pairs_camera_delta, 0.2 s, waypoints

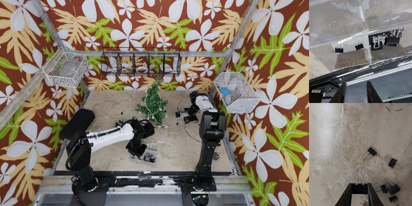R 231 133 959, -24 68 69, -17 -73 66, 24. L -104 310 768, -5 81 59, 90 29 -32, 28. Camera 891, 0 -64 -77

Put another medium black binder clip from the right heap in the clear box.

R: position x=-9 y=+12 z=-42 rotation rx=+2.4 ry=+2.1 rz=+1.5 grip=-11 | L: position x=-40 y=-8 z=+0 rotation rx=+2.5 ry=+9.7 rz=+9.6 grip=-1
